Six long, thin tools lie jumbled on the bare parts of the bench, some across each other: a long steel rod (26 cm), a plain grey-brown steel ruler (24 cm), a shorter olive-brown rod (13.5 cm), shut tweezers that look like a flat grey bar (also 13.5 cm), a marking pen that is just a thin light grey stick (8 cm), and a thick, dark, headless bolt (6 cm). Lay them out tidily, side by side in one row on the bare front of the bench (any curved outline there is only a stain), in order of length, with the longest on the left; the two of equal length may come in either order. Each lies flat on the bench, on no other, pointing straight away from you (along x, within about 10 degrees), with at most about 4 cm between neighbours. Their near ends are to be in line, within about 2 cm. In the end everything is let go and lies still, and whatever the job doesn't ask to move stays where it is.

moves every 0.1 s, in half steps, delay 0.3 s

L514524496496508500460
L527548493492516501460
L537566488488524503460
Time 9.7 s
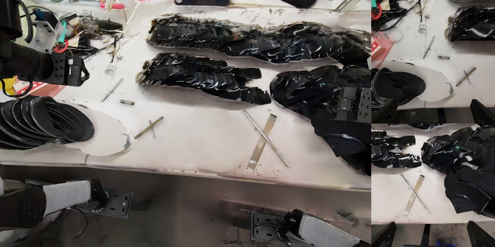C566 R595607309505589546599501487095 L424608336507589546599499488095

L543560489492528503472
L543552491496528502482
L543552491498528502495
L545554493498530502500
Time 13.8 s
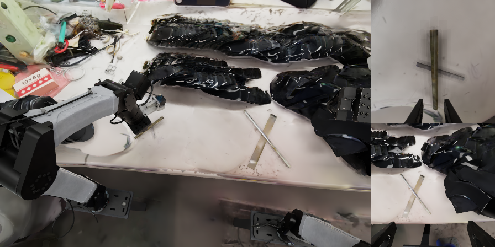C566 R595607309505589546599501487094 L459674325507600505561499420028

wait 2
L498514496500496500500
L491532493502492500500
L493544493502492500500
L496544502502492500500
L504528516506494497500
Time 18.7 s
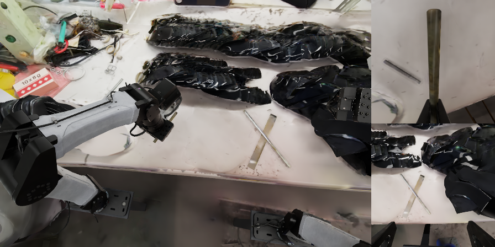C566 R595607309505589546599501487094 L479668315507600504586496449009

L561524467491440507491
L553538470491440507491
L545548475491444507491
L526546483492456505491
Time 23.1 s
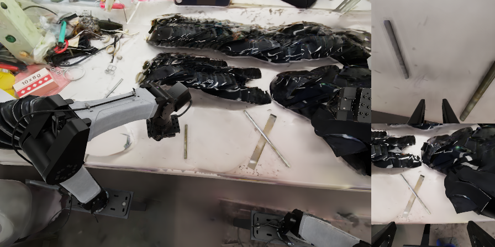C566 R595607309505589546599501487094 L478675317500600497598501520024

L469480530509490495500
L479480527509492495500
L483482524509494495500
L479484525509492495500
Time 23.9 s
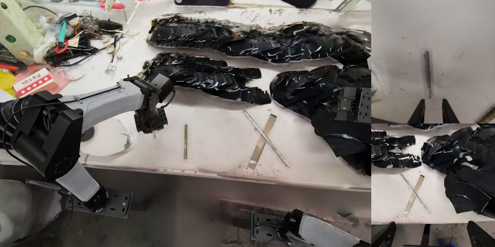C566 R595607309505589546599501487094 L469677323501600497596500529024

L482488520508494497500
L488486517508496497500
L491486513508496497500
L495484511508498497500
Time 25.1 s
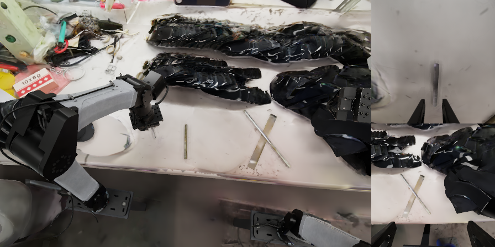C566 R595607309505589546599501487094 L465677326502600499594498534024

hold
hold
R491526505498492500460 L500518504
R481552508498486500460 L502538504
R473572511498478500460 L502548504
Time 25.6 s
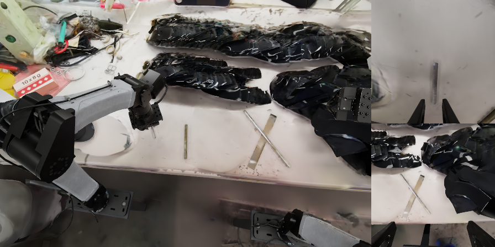C566 R595607309505589546599501487094 L465676327503600500594497534024

R466568516502472498472 L500556500
R464558524508470497480 L500550498
R463558526510470497494 L500538500
R463558528510470497500 L500528500
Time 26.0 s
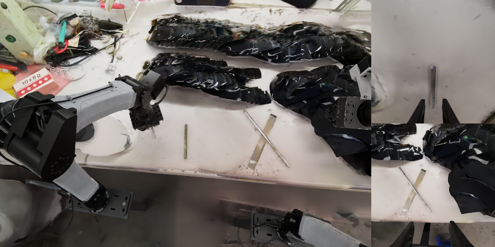C566 R593620309501592540600502493034 L466679327504600501594496534024

R463558528508470497500 L498526498
R463558528510470499500 L497526494
R465560528508470499500 L495526492496498504500
R465564526508470499500 L495524491494498505500
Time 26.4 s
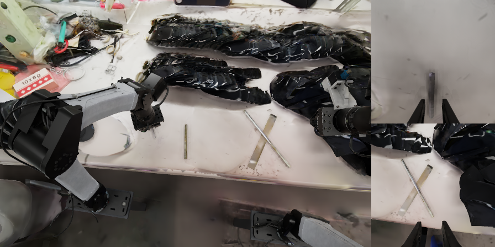C566 R587632311496592538600502506028 L466681328504600502594495534024

R463562528508468499500 L495524491494500505500
R463568528506468499500 L495520492
R463572528504470500500 L498512496
R465574528504470500500 L500506498500500502481
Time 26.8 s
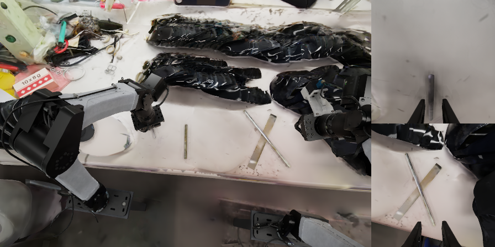C566 R583644313492592537598501518028 L466682328503600501594496534024

R465572528504470500500 L500506498500500502481
R474546523506476501500 L502506498500500500492
R474540521506478501500 L504498500500500498494
R476536519506478501500 L504496500500500498494
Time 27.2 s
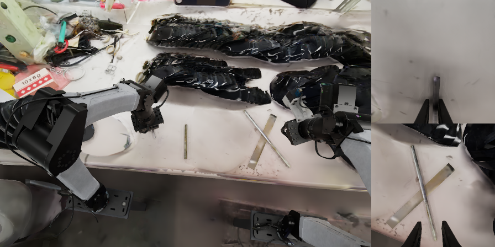C566 R578657315488593534595501530028 L465683327501600500594499534006

R474544515504478502500 L502494498500500498495
R479534510502482502500 L504494500
R481528508502484502500 L506488501
R483522510504486502500 L506484499
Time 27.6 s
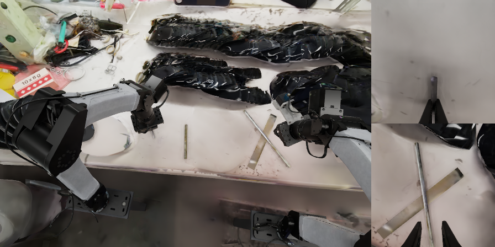C566 R577663317487593534593500537028 L465683327501600500594499534006

R483526506500486502500 L504480502
R484526502498486502500 L504476502
R484522502500486504500 L504472500
R484522500500488504500 L506470499
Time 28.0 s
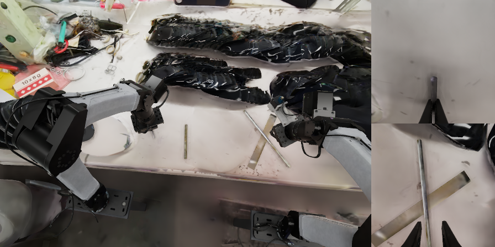C566 R575668318486593534591499542028 L465683327501600500594499534006

R484522500500488504500 L506466501
R484522500498488504500 L506464503
R486514500498490504500 L509464507
R486510498498492504500 L509466507
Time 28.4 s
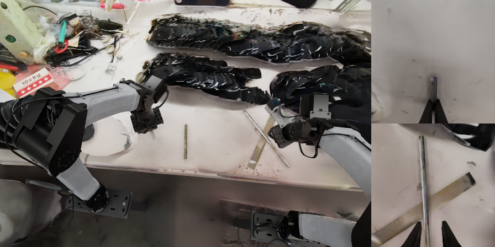C566 R575672319485593533589499545028 L465683326501600499594500534006

R486506498498492504500 L509470507504500496495
R485506496498492504500 L509470507504500496495
R485506494498492504500 L509470507504500496495
R487506493498494504500 L509472507506500495495
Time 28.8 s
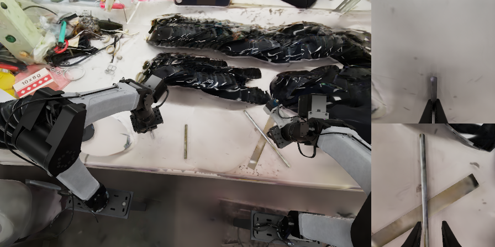C566 R575673319484593533589498546028 L464682326500600499594500534006

R489504495498494502500 L507476505504500496495
R492502497 L504486502
R496502498 L502494500
hold
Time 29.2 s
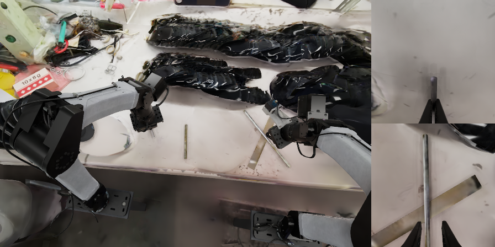C566 R574673319483593533588499548028 L465680327501600500594499534006

hold
hold
hold
hold
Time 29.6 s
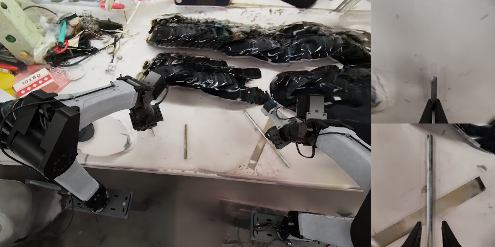C566 R573674319482593532587500550028 L465678327502600500594498534006

R498518498 L502484502
R496536496 L500466500
R496546496 L519460492502504500495
R496542502 L536460480502508500495
R499524512506502499500 L555472468498514500495
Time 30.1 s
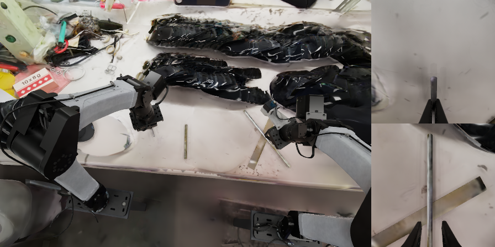C566 R573676318482593531587500550028 L466677327502600500594498534005

R502510518508502499500 L562482461498514502495
R503508510 L566488460498514502495
R502508504 L566496460496512502495
R504508500 L566502462496512504495
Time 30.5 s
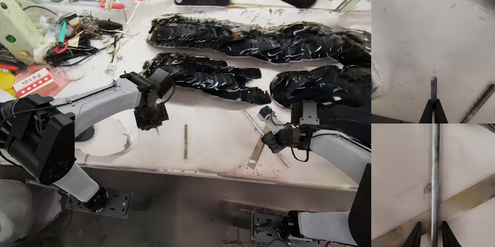C566 R572681318481593532586501551028 L474671324504600502596496527005

R504508498 L566508464494512505495
R504508498 L566512462495512507495
R504508498 L568514462497512506495
R504508496 L568516462497512506495
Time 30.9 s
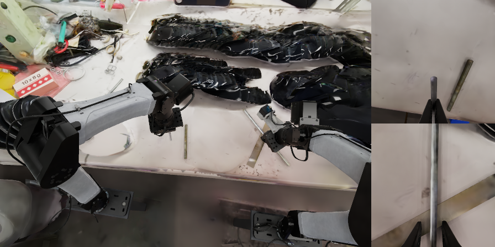C566 R572681319481592533586500551028 L486668318505600502598495518005

R503508494 L566518462497512506495
R503508494496504498478 L564522465497512506495
R503508494496504498478 L565526467497512506495
R505506493496504496482 L559538469497512506495
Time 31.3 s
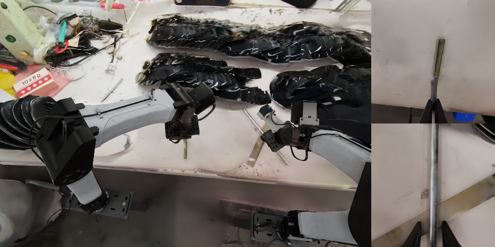C566 R572681319480592534586500551028 L499668312505600501600495508005

R507504491496504496491 L547546475497512506495
R505502491496502496491 L532546480499510506495
R505492491496502496491 L519548492498504504495
R505482491496502496491 L512546501
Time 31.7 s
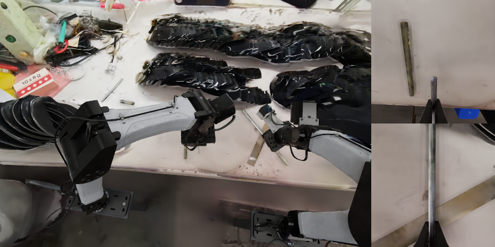C566 R571681319479592534586501551009 L510670307504600500600496500005

R507476491496502496491 L508546503
R506470495 L504546502
R506472497 L498548500
R504472502 L494550499
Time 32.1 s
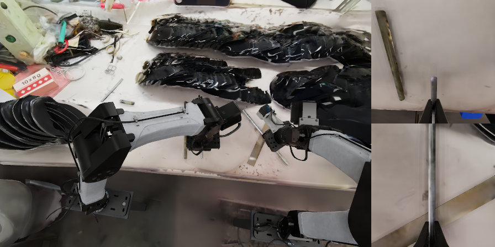C566 R571681319480592534586501551009 L512674306504600499600496498005

R504474504 L494550499
R505474506 L494544497
R505474506 L494542497
R505474506 L492542497
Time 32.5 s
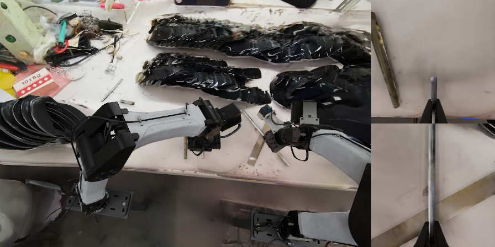C566 R572681318481593532586501550009 L513677306505600500600495498005

R503476508 L492538497
R501480512 L492536497499500506495
R500484516506502501491 L492532497499500506495
R500490514506500501491 L490530497499500506495
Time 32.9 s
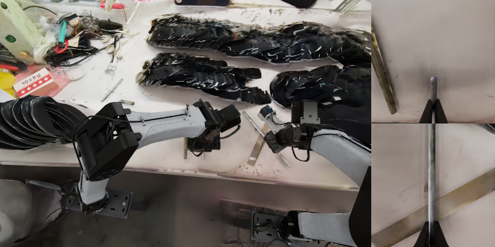C566 R572680316482594529587501550009 L513679306505600500600495498005

R499494510 L490530497499500506495
R499496506 L489532495499500506495
R499496506 L492526497499500506495
R499496506 L496516498
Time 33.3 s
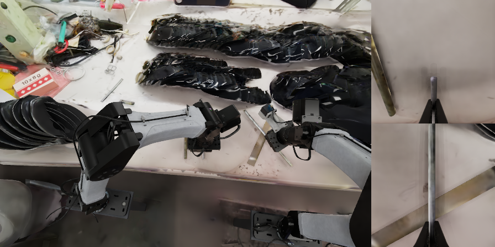C566 R572678317482594530587500550009 L513680306505600500600495498005

R499498506 L500504502
R498498504
hold
hold
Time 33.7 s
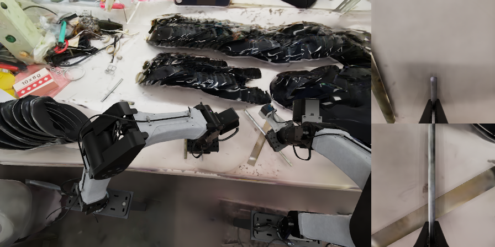C566 R572678318482593531587500550009 L512683306502600499600497498005

hold
hold
hold
hold
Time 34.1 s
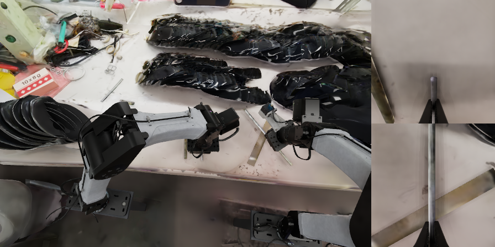C566 R572678318482593532587500550009 L512683306503600499600497498005

R500482500 L498494500500500500514
R500464500 L498490500500500500511
R490462499 L498464500500500500508
R479472496 L496438498
R454492489492502501491 L491418505500502500500
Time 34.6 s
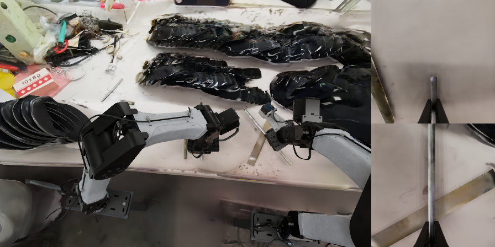C566 R572675319482593533587500550009 L513683306503600500600497498017

R436500489490502501491 L483404512
R429498496492504499491 L459418527502508498500
R432496502496506496491 L440436541502512498500
R434496505496508496491 L423456553502514498512
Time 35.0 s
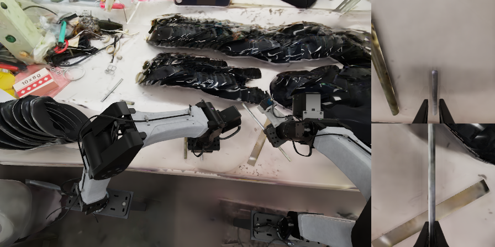C566 R566671320479592533586500552009 L512677306501600499600499498016

R436502507495510494491 L417470552500516500512
R437504509495512494491 L419474547500520500507
R439510509493512495491 L427470549502522496500
R439514509493512495491 L427470549504522496500
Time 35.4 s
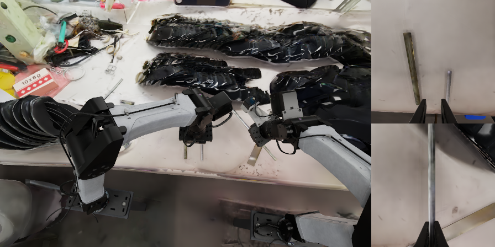C566 R554669320478592533584501554009 L504672312501600499600499496024

R439514511495510494491 L427470550504522496500
R437514513497510494491 L429470550504522496500
R437512513497510494491 L429470550504522496500
R435512515499510494491 L427470549504522496500
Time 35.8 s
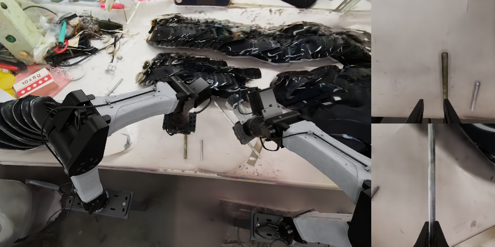C566 R540668322477592532585502553009 L490671321500600498599500489027

R436512517499510492491 L427470547504522496500
R435514515499514492491 L427470545504522498500
R437516515497520492491 L427472545504524498500
R439518511497530492491 L427472545504524498500
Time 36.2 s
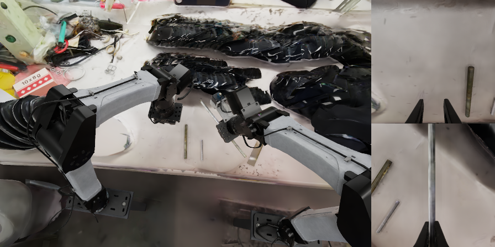C566 R527667323476592532585503553009 L479669330501600498599499483027

R441520511497536490491 L429472548504524496500
R443522509497540490491 L431470550504522496500
R447522510497544490491 L434470554506522495500
R449524512497546490491 L434474556506524495500
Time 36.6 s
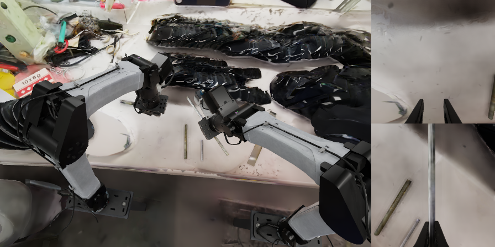C566 R513666325478592533588504547009 L467669337500600497597500476027

R451526512497546488491 L434482554504524498500
R451528510497546488491 L431488552502524498500
R453530507497546488491 L433490552500522498500
R455534507496546486491 L431490552500522498500
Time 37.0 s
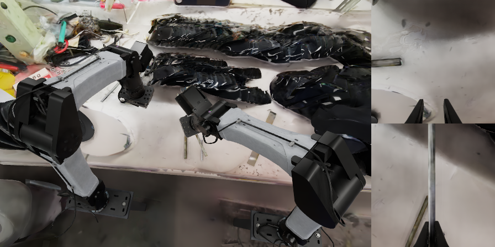C566 R500666327482592535595506531009 L455666346501600500595499470027

R457538507498544486491 L434490554502522498500
R460548506498544484491 L431494552502522498500
R468558504498544482491 L431496550502522498500
R492572501498534482491 L431498552502522498500
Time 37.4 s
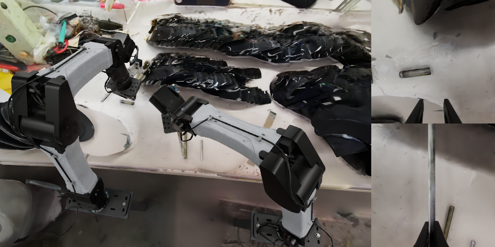C566 R488667328487592536598508516009 L445667353500600499593499464027

R516582498500524482491 L433500550502522498500
R534568496500516482491 L456496535502518498500
R532560502502510482491 L461500531500516498500
R525556505504506483491 L465500528500516496500
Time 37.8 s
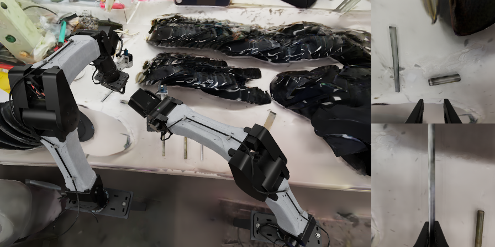C566 R478672329492593536600509500009 L434668362500600499591500458027

R525556505504506483491 L463502532502514496500
R527554503504504483491 L470500521502510496500
R527550503504504483491 L479502514502510496500
R527546503504504483491 L485504514502508496500
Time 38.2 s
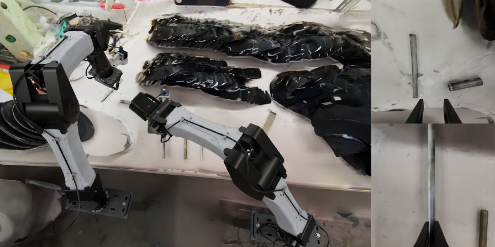C566 R479676329494593535600508497009 L426670367499600499588500452027

R527542503504504483491 L486508516502508496500
R527542503502504482491 L486508518504506496500
R528544501502504482491 L486506518506506495500
R526540499502504484491 L488502521508506495500
